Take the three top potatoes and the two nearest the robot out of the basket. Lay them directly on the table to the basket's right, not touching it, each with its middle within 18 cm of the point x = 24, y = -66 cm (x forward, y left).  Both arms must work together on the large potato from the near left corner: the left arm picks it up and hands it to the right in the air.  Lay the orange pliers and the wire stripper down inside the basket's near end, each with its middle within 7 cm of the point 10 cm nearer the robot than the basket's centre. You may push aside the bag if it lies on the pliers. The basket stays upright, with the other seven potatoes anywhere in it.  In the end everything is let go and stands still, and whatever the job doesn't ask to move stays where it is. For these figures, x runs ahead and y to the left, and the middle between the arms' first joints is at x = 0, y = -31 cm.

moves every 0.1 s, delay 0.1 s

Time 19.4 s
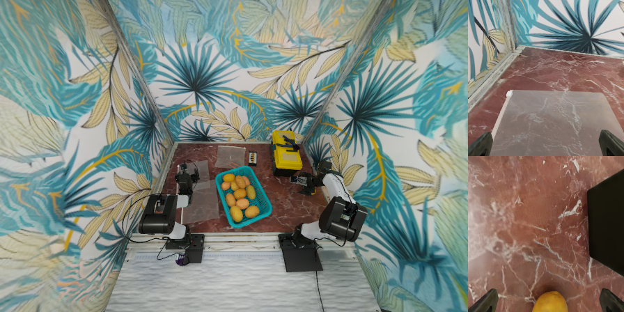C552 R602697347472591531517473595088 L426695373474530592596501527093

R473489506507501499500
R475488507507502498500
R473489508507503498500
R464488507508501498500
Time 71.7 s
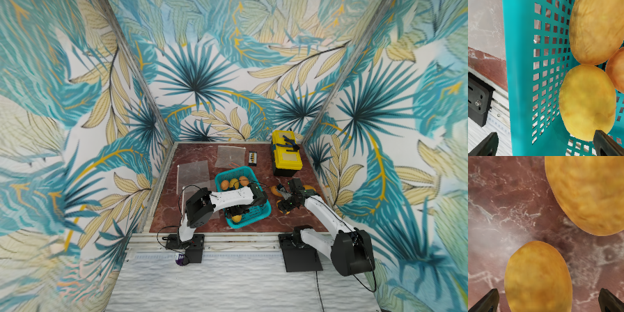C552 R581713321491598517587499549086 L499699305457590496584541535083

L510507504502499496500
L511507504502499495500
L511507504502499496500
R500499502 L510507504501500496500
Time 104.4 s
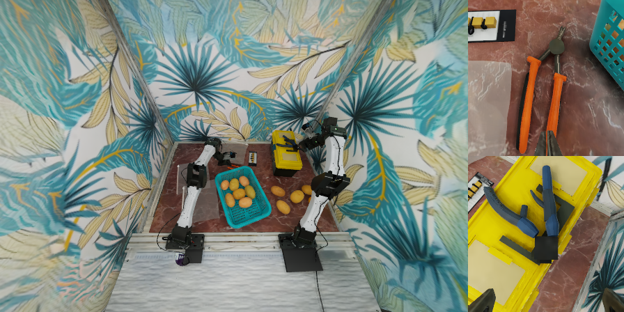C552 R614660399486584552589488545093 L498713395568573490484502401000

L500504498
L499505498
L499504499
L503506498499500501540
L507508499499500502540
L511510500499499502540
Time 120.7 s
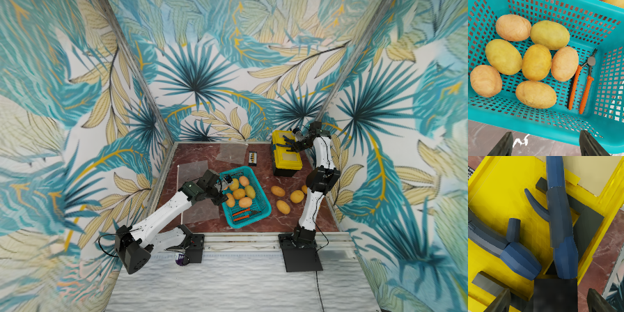C552 R610678408486589544589492544065 L487679325549583528559492420058

L466505497494498501500
L458505501495496501500
L470504496495498501500
L473503495495500500500
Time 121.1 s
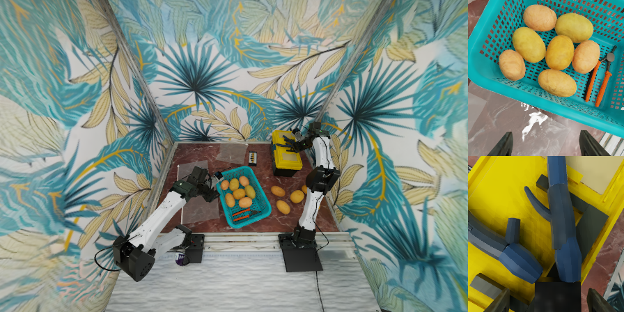C552 R610678408486589544590492544065 L475679329545583532566493426058

L470503497495500500500
L464502501495497499500
L474500498495499499500
L482499496495501498500
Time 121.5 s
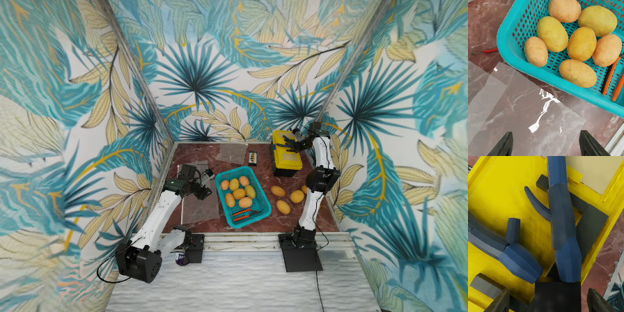C552 R610678408486589544590492544065 L464680332542584534571493430058

L486497496496502498500
L485495498497500498500
L488495498497501498500
L492495497497501497500
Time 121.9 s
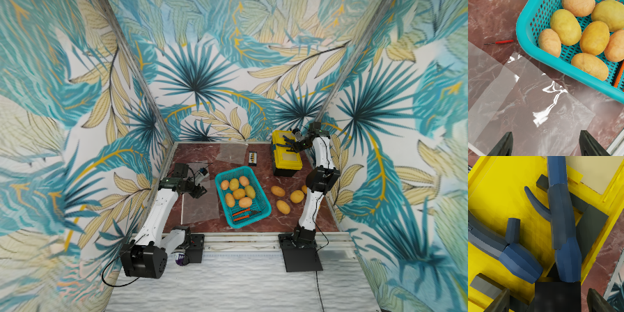C552 R610678408486589544590492544065 L458680333541585535573493432058

L494496496497501497500
L496496495497501497500
L497496495497501497500
L497496496496501497500
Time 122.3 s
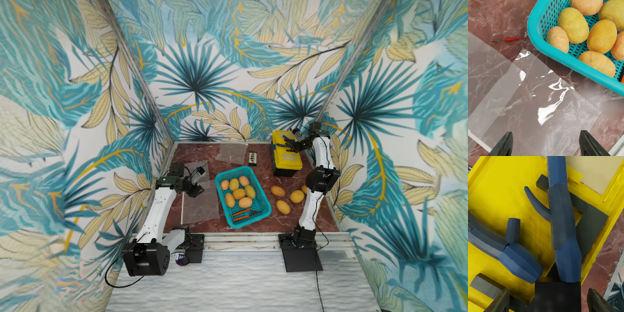C552 R610678408486589544590492544065 L455680335540585535574493433058

L497496496496501496500
L499496495496501496500
L502496494497501496500
L505496493497502496500
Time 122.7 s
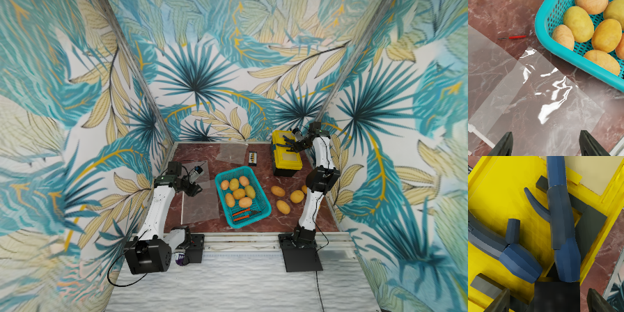C552 R610678408486589544590492544065 L452680336539585535575493434058

L505496493497502496500
L505496493497501497500
L504496493497501497500
L504496494497501497500
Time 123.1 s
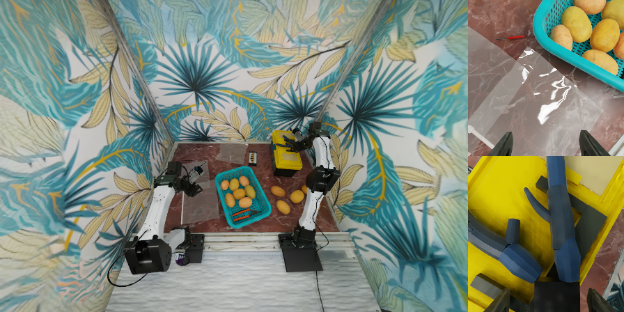C552 R610678408486589544590492544065 L453679335540585534574492433058

L503497496498501498500
L502499498
hold
hold
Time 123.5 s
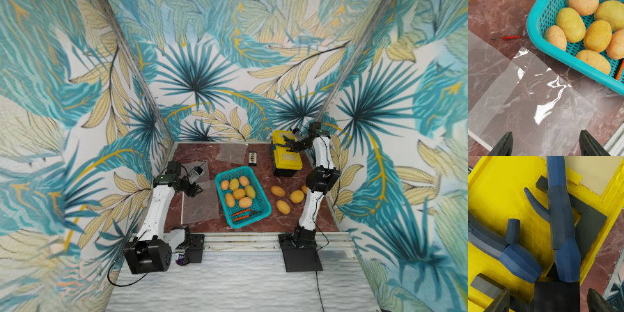C552 R610678408486589544590492544065 L454679334542584533573489433058

hold
hold
R500500500500500500460
R500500500500500500460
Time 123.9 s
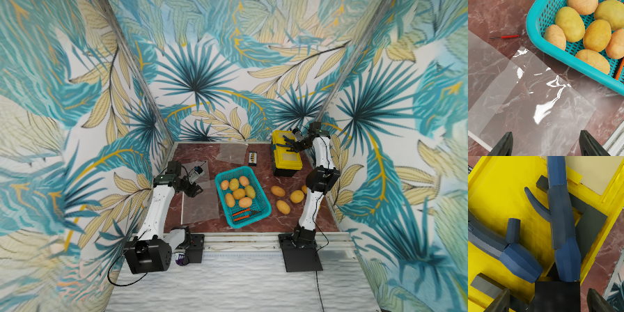C552 R610678408486589544590492544056 L454679334542585532573489433058

R500500500500500500460
R500500500500500500460
R500500500500500500460
hold
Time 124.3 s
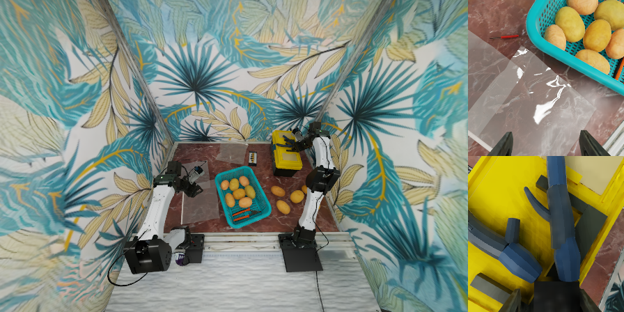C552 R610678408486589544590492544047 L454679334542585532573489433058

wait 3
R496488494
R493476489
R482464475499499501490
R471454467501497501490
R464460461501494501490
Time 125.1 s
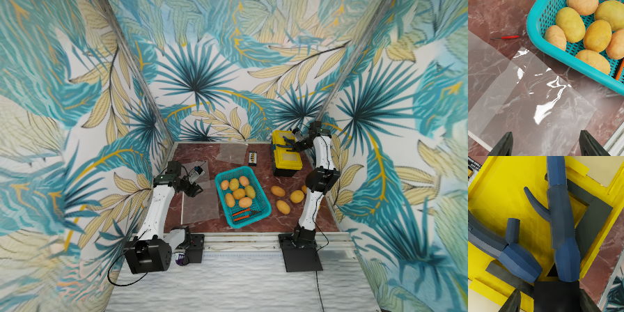C552 R607676403486591538589496545047 L454679334542584533573489433058

R462461458504493501490
R465463461506492502490
R477468477508494501490
R478474484509494502490
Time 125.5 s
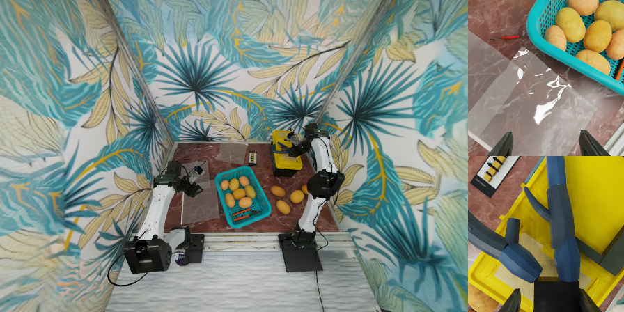C552 R596672389482594531586500551047 L454679334542584533573489433058

R474481481508493502490
R467484473506491503490
R473477482509492503490
R473474483511492503490
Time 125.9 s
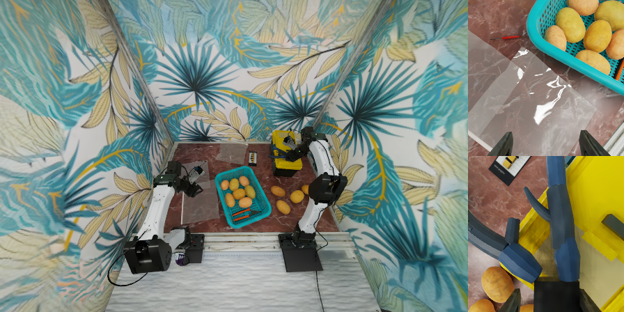C552 R589674380480595525583503556047 L454679334542584533573489433058

R473477481510492504490
R467482473508490504490
R472480481508492504490
R472481481508492505490
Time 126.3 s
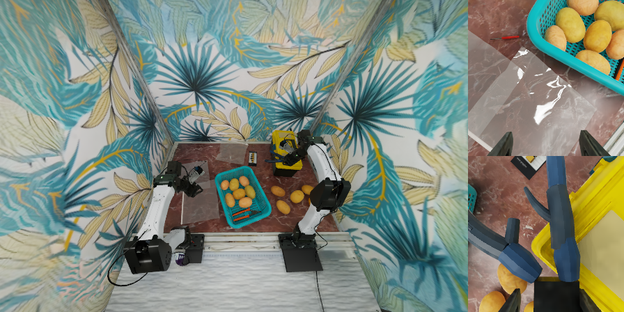C552 R582674372478595523578504562047 L454679334542584533573489433058

R471483478507492506490
R467487470505491506490
R472485478506492506490
R472485478506492506490
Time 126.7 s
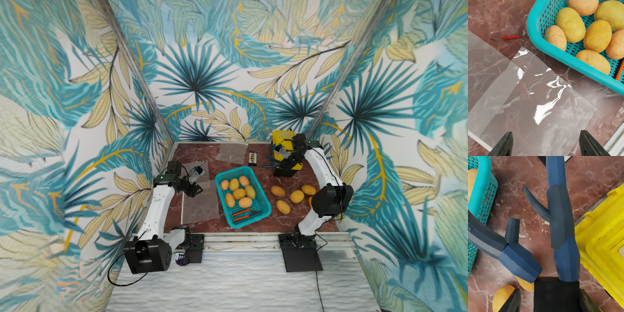C552 R574675364475595519573506568047 L454679334542584533573489433058

R471487476505491507490
R466491468504489507490
R472488476504492507490
R473489476504491507490
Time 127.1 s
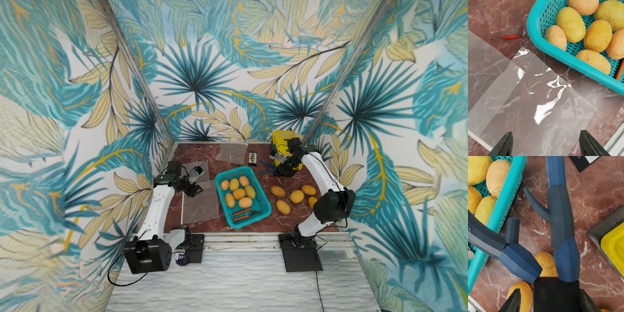C552 R567676356472595514567509574047 L454679334542585533573489433058

R472491475503491507490
R468495466501488508490
R473492474502491508490
R474491474502491508490
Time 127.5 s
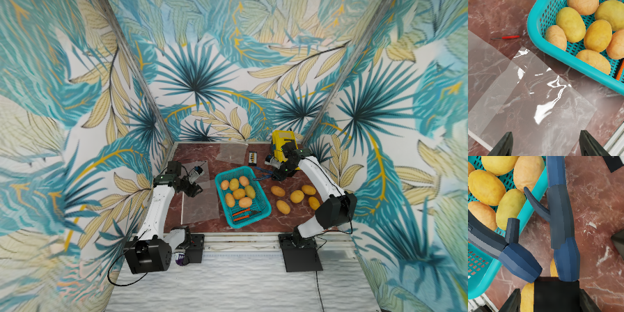C552 R560678348469595508559512580047 L454679334542585533573489433058

R472493472502491508490
R467497464500488509490
R473494472501491509490
R474493474501492509490
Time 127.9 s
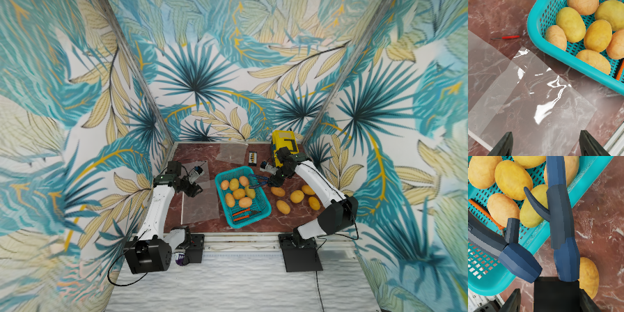C552 R554679340468595503551515585047 L454679334542585533573489433058

R472494473500492509490
R467497465499489509490
R474495473499492509490
R474495473499493510490
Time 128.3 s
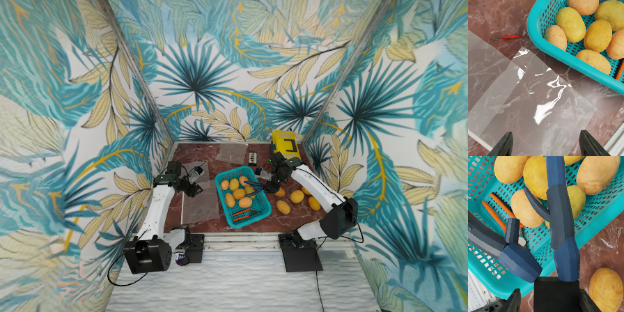C552 R546682330466594494540520589047 L454679334542585533573489433058

R473495471499493510490
R469497466498491510490
R473494471498492510490
R477493477498494510490
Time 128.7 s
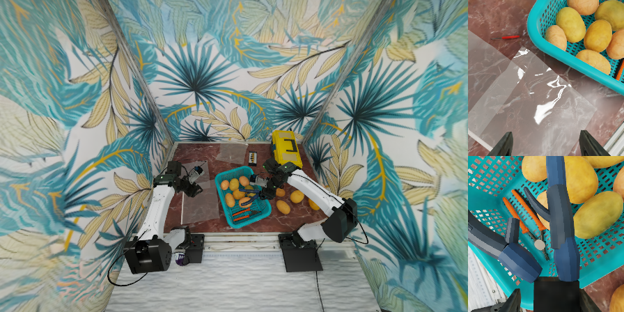C552 R540684322465593488532524592047 L454679334542585533573489433058

R479493481499495509490
R480493480499495509490
R481493481499496509490
R484493483499497509490
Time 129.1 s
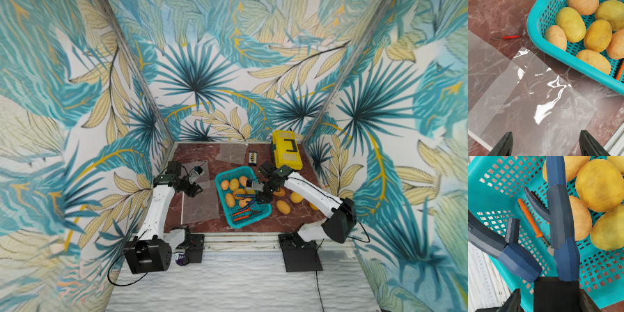C552 R536685318465592484526526593047 L454679334542585533573489433058

R486492486499498509490
R487491487499498509490
R487490488499498509490
R487490487499497509490
